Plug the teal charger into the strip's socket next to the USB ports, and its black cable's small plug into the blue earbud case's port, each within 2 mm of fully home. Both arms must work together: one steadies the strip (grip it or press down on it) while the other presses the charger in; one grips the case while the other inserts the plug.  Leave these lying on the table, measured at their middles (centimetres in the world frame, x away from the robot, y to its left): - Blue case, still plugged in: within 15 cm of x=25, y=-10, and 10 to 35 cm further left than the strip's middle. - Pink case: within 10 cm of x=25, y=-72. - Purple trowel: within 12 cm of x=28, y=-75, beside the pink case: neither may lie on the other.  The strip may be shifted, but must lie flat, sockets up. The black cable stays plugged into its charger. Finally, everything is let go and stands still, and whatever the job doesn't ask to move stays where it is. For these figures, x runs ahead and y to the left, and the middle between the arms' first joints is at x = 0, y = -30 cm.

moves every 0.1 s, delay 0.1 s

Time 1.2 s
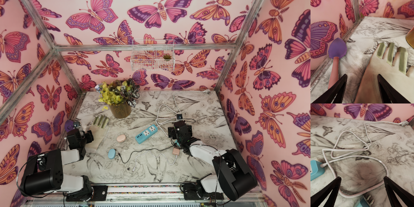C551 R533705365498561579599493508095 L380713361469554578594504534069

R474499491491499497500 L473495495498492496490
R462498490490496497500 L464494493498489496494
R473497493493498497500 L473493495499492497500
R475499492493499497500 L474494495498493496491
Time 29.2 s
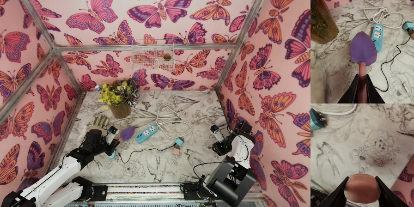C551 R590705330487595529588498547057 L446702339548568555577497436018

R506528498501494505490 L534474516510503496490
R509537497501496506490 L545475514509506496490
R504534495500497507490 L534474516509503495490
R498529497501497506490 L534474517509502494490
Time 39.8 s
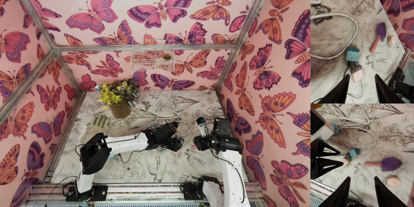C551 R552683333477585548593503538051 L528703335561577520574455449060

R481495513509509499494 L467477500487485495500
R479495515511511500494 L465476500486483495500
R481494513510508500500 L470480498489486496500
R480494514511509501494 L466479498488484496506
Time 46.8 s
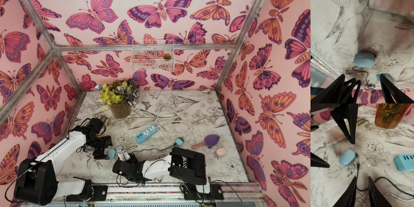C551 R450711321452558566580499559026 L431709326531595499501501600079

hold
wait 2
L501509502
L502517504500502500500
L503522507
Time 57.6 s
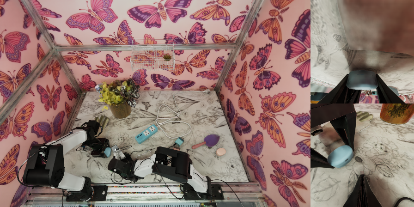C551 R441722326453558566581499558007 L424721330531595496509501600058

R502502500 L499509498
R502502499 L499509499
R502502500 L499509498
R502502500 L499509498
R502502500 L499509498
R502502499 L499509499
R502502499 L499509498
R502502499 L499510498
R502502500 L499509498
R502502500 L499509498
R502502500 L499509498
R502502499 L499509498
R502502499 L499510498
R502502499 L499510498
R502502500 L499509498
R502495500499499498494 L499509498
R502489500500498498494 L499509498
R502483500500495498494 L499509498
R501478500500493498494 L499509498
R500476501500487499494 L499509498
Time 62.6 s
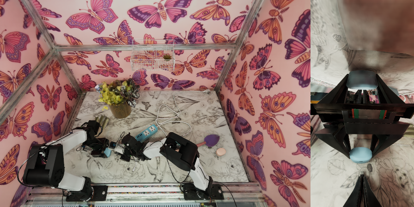C551 R438719328422561513513495599007 L424721330531595496509501600058

R492488500502498504494 L499509498
R491488500502498504494 L499509498
R491488500502498504494 L499509498
R491488500502498504494 L499509498
R492488500502498504494 L499509498
R492488500502498504494 L499510498
R492489500502498503494 L499509498
R492489500501498503494 L499509499
R493490500501498503494 L499509498
R494492499501499503494 L499509498
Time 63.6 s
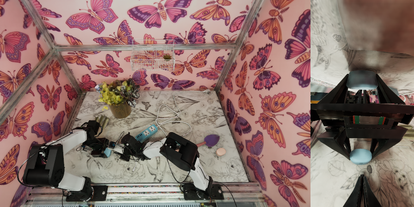C551 R437718328421560513512495599007 L424721330531595496509501600058

R495493499 L499509498
R496493499 L499509498
R496493500 L499509498
R496493500 L499509498
R494493500 L499509499
R492493499 L499509498
R490493499 L499509498
R488492499 L499509498
R490492501 L499509499
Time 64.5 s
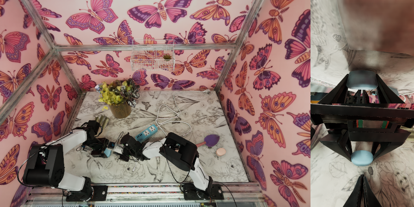C551 R435718328421560512511495599007 L424721330531595496509501600058

R493493501 L499509498
R495494502 L499509499
R496495502 L499509499
R496495502 L499509499
R496494502 L499509498
R496494502 L499509498
R496495501 L499509498
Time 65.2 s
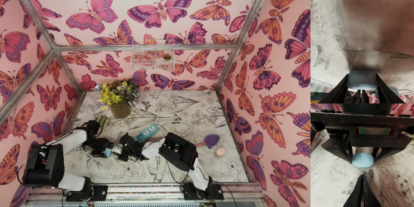C551 R434717328420559512511494599007 L424721330531595496509501600058

R497496501 L499509498
R497496501 L499509498
R497496501 L499509498
R497496501 L499509498
R497496501 L499509498
R498496501 L499509498
R499497501 L499509498
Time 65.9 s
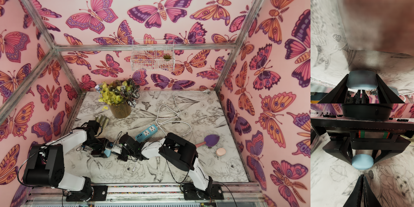C551 R434716328420559512511494599007 L424721330531595496509501600058

L499509498
L499509498
L499509498
L499509498
L499509498
L499509498
L499509498
R498500501 L499509498
R497501501 L499509498
R496502501 L499509498
R495504501 L499509498
R495503501 L499509498
R496501500 L499509499
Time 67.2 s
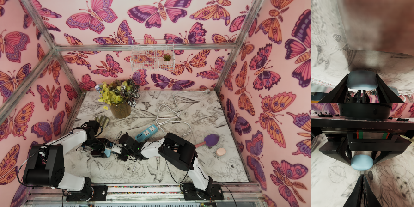C551 R433717328420559513512494599007 L424721330531595496509501600058

R498501500 L499509498
R498501500 L499509498
R498501500 L499509499
R498501500 L499509498
R498501500 L499509498
R498501500 L499509498
L499509498
L499509498
L499509499
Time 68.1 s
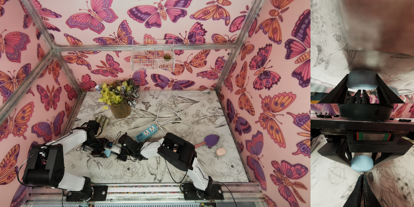C551 R433717328420558513512494599007 L424721330531595496509501600058

R497498500501499501494 L500509498499501500490
R495496500 L501509497499501499490
R492494499502498503494 L502509497
R491492499502498503494 L503509496498501498490
R489489498503498504494 L504509496498501497490
R487487498503498505494 L505509495498502497490
R485485498504497506494 L506509495498502497490
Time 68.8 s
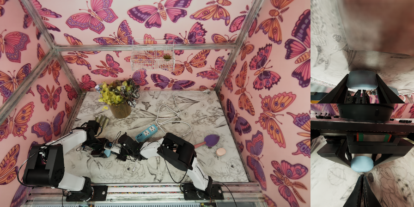C551 R432717328420558513512494599007 L424721330532595496509501600058

R483483497504497507494 L508509494498502496490
R483481497504497508494 L508508494497501496490
R483479496504496508494 L509508493497501495490
R483479496504496508494 L509508493497501495490
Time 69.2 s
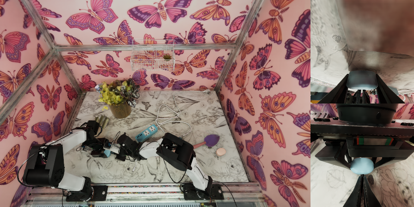C551 R431717328420558513512493599007 L424721330532595496509501600058

R481477496505496509494 L510508493497501494490
R479475495505496510494 L511508493497502494490
R479474496505496510494 L511508493497502494490
R480474496505496510494 L511508493497502494490
R480474495505496510494 L511508493497501494490
R480474495505496510494 L512508493497501494490
R480474496505496510494 L511508493497501494490
R480474496505496510494 L511508493497501494490
R480474495505496510494 L512508493497502494490
R480474495505496510494 L511508493497502494490
R480474495505496510494 L511508493497501494490
R483479496504496508494 L510507494497501495490
R487483497503497507494 L508505495498501496490
R490487498502498505494 L506504496498501497490
R493491498502499503494 L504503498499501498490
R497496499501499502494 L502502499500500499490
R500500500500500500494 L501500501501500500490
R500500499500500500520 L501500500501500500527
R500500499500500500520 L501500500501500500527
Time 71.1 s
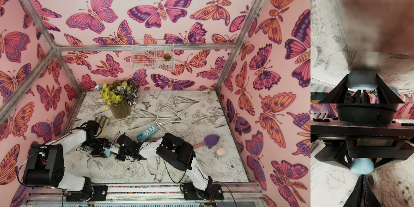C551 R431717328420558514512493599008 L424721330532595497509500600061

R500499499500500500516 L501500500501501500520
hold
hold
hold
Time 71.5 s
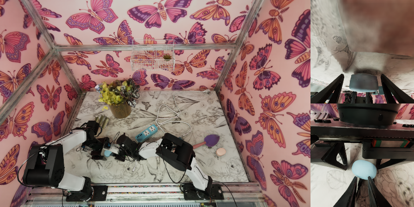C551 R430717328420558513512493599025 L424721330532595496509501600084

R516483500 L495480502
R531467499 L488462502
R544463502503498494500 L488448504
R548461505507496490500 L490445503
R539474507507495489500 L496461495496501500500
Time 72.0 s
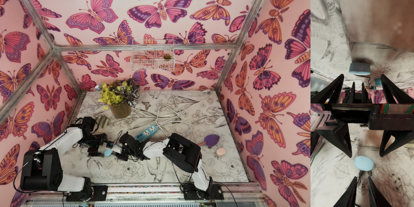C551 R437709328420559514512491599025 L422711333532595501510496599084

R545494505507493483508 L501476491498506498500
R550504504506492479508 L504486491502511497500
R548502504506493481500 L505488495505512497500
R550494507507492482505 L508487500509515496500
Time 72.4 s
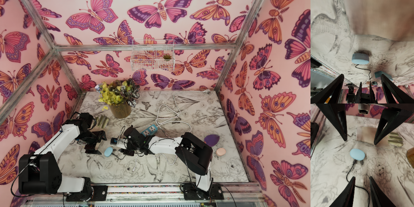C551 R447705331427567516506483598033 L422704332532595499515495599084

R550491508508491482505 L510488502510517495500
R546492507507491483500 L510489502509516495500
R548491508507491482505 L511489503511516495500
R551491507507490481500 L513488504513518496500
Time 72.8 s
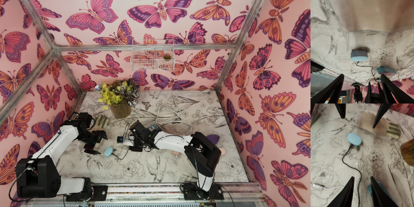C551 R459703335437576516497476597038 L423702332535594502528487595084

R548492505506491483500 L512488505512516496500
R550492505506490483500 L513490505513517496500
R552493504506489482500 L513491506513517496500
R548493502505490483500 L513491506513516496500
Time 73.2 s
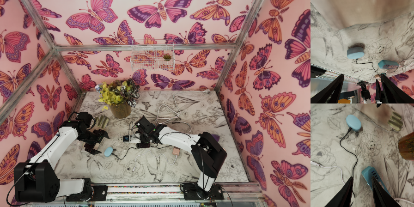C551 R472702339450585517484471594042 L426699333538592507544476587084

R551493502504489482508 L515492507514517496500
R553493501504488481508 L517493507515518496500
R549494500503489483505 L517494507514516497500
R552496499503488482500 L517493508515516497500
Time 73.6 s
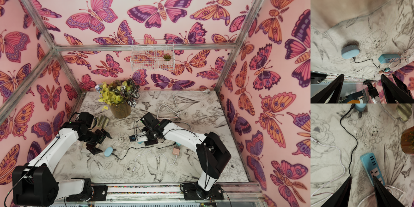C551 R483701343460590518474470592049 L429698333541591510554467577084

R554497497502487481500 L518492510516516497500
R550496496502488483500 L516493510514515497500
R552496496501488483508 L517492510515516497500
R554496495501487482508 L517492510516516498500
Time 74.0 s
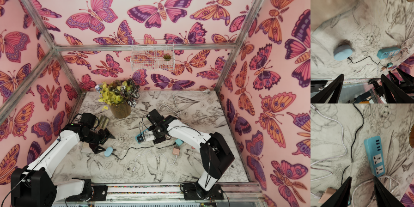C551 R495702345472594518461472588051 L433697334543589514564459564084

R550497494500488483500 L517492509516515498500
R553499493499488482500 L517493510517516498500
R555501492499487481500 L518493512518516498500
R551501491498488482500 L516494511516515498500
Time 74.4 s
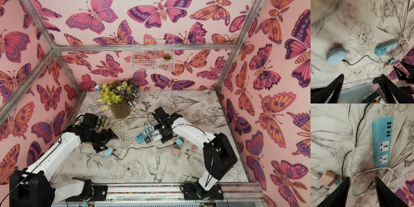C551 R507702348484597519450475583057 L437697335545587518573452549084

R553506489497487481507 L518494512518516498500
R555511486495486479507 L518494513519516498500
R550512484494488481500 L517494512518515498500
R551516484494488480500 L518492514519515498500
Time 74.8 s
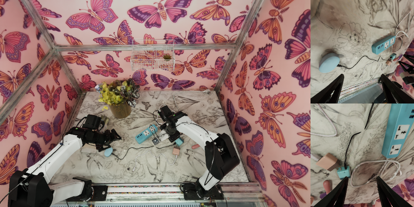C551 R519703350496598520439482577063 L441697336548585522579448532084

R550521484494487480500 L519491515520516499500
R545521483493488481500 L518492514518514499500
R532513486495491487500 L518492515520516500500
R520505488496494492500 L519493516523517500500
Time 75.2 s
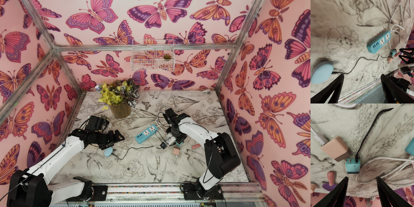C551 R531709349510598518430494571063 L446698338551582526583445512084

R514504488495496494500 L521495517526519501500
R513503486495498495500 L522495518527519502500
R513503485494498495500 L522494520529519502496
R512504485494498496500 L523493522530518502500
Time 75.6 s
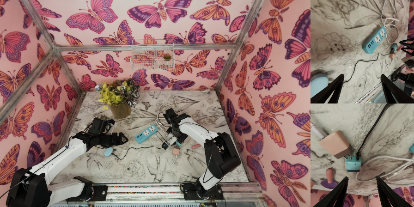C551 R531709350511597520428494569063 L450700339554579529584447490083

R512504485494499496500 L523494522530518503500
R512504484494499496500 L523494523530518503500
R512504484494499496500 L523494524530517504500
R512504484494499496500 L523495523530517504500
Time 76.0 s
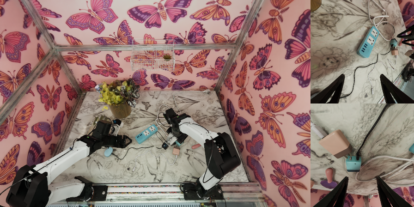C551 R531709350511597520428494569063 L456702342557573537581457461081

R512504484494499496500 L524494522531517505500
R512504484494499496500 L524493523531517505500
R511503485494499496500 L524493523532516505495
R509500489496499497500 L523492523532515505495
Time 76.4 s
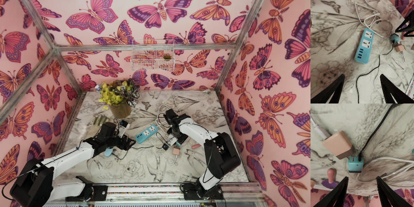C551 R533710348513598517427498569063 L462704345559569542575473439079

R506498493498500498500 L518490519525511502500
R504498495 L517488519524510502500
R504498495 L517487518523509502500
R503498496 L517490516522509502500
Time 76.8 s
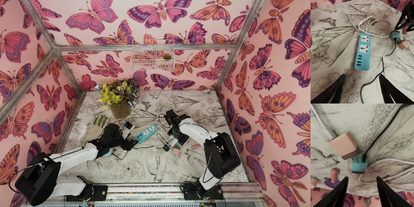C551 R533710347514598516427500568063 L465705347560564547569487429076

R503498496 L514491513517507501500
R503497496 L509491510512504500500
R503497496 L506492507508503499500
R503497496 L504495504505502500500
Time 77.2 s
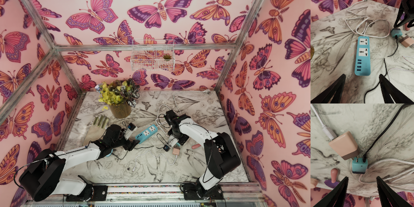C551 R533710347515598516427500568063 L468706349561562550565498424076

R503497496 L503498502502502500500
R503497496 L503498502
R502498497 L503498502
R502499498 L504497503
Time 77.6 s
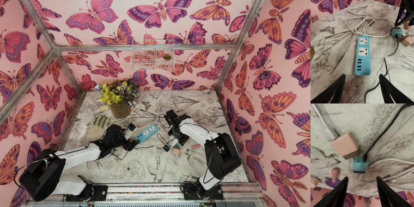C551 R534709346515598516427500568063 L468706348560562550565499424076

L504497503503501499500
L504496503503501499500
L504496503503501499500
L504496503502501499500
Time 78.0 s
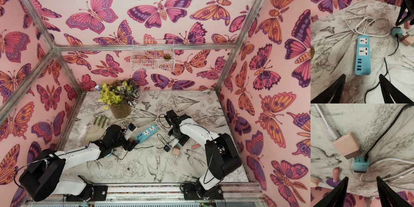C551 R534709346515598515427500568063 L467707348560562550565499424076

L504496503502501498500
L504496503502501498500
L505496503503501498500
L505496503503501498500
L505496503503501498500
L505495504503501498500
L505495504503501498500
L504495504503501498500
L504494504503501498500
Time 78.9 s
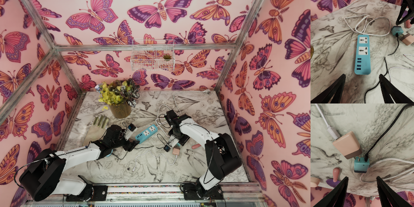C551 R534709346515598515427500569063 L467707348560563550565499424076

L504494504503501498500
L504494504503501498500
L504494504503501498500
L504494504503501498500
L504494504503501498500
L504496503
L503497502
L502497501
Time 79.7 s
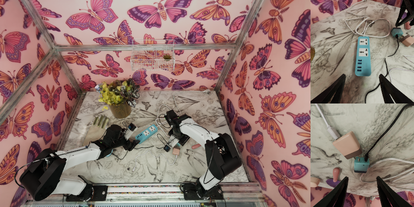C551 R534709346515598515427500569063 L468706349560561551565500424076

L502498500
L502498500
R502508501500505500500 L507509504
R504515502500509500500 L511518507500502499500
R505519502500511500500 L514523508
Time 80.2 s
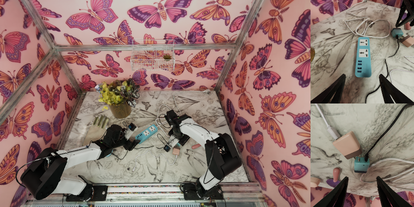C551 R535710346515598515429501570063 L469709350561562550564500423076

R503517504500509501500 L510513506
R500517505501507501500 L509505505503501497500
R498518505501505501500 L507502505504501497500
R498520504501504501500 L505508503502501498500
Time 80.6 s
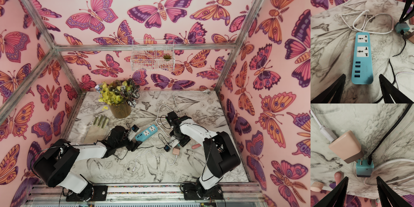C551 R536714346517598513434501575063 L471714351561562549563499423076

R498519504501503501500 L503510501
R498516505501503501500 L503508501
R497514506501503501500 L504506501
R497514505501503501500 L504506501
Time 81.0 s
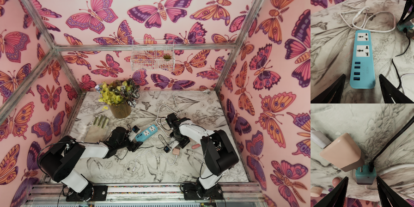C551 R537718345517598512435502576063 L472718352561562549563500423076

R498515504 L503507500
R498513503 L503506500
R498510504 L502503500
R498507504 L502501500
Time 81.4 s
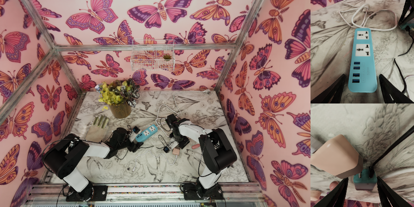C551 R537721346517598512436502577063 L472720352561562550563500422076

R498506503 L502499499
R499506502 L501500499
R499506502 L501501498
R499505501 L501501498
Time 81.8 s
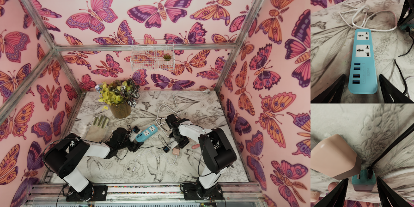C551 R536721346517598513436501577063 L472720352561561550563500422076

R499504501 L501501498
R499504501 L501501498
R499504501 L501501498
R499504501 L501501498
R499504501 L501501498
R499502501
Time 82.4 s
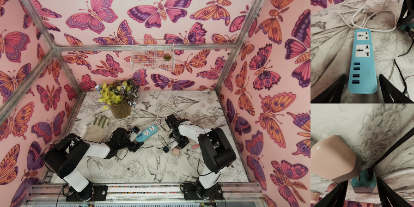C551 R536722346517598512437501578063 L472720352562561550563500422076

hold
hold
R499500501500500500464 L500500500500500500464
R499500501500500500464 L500500500500500500464
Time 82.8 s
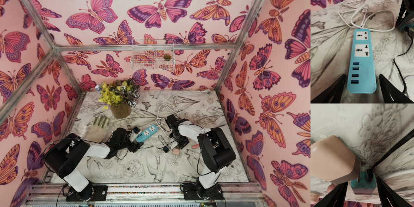C551 R536722346517598513437501578055 L472720352562561550563500422068

R499500500500500500480 L500500500500500500481
R499500500500500500488 L500500500500500500491
R499500500500500500488 L500500500500500500491
R499500500500500500488 L500500500500500500491
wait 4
R498485501 L500501500
R496470502
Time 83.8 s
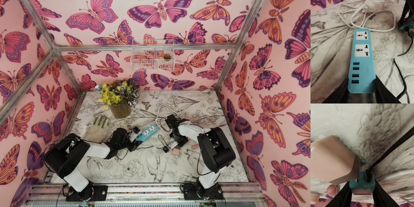C551 R536722346517598513438501578040 L472720352562561550563500422050

R494456502 L500502500
R490456503505505505490 L500502500
R488462500509510509490 L500503500
R488469497511514512490 L500504500
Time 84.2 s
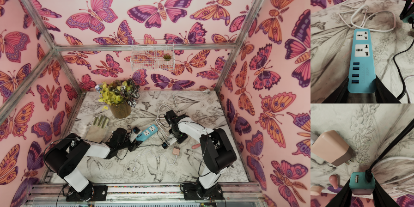C551 R534714349516598515440498580040 L473720352562560550563500422050

R486473499513516514490 L500505500
R484476500513517516490 L499505499
R482477503514517518490 L498505499
R479476506514517520490 L498505498
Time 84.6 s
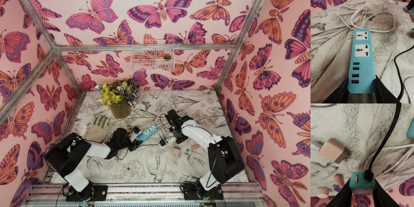C551 R532707348508597524454483587040 L473720352563559550562500422050

R477476507514517521490 L498505498
R475476508514517522490 L498505498
R473476509514517523490 L498505498
R473476510514517524490 L498505498
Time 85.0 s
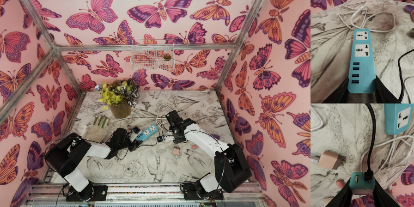C551 R527703349498594535475466591040 L473720352563559550562500422050

R473474511514516525490 L498505498
R472474512513516526490 L498505498
R471474512513515527490 L498505498
R469475513513515528490 L498505499
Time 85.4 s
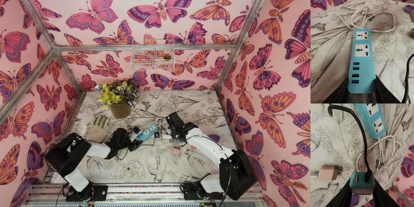C551 R522700350489589544495456589040 L473720352563559550562500422050

R469475513513514529490 L498505498
R468473514512514530490 L498505498
R467471515513514531490 L498505498
R466470515512513532490 L498505498
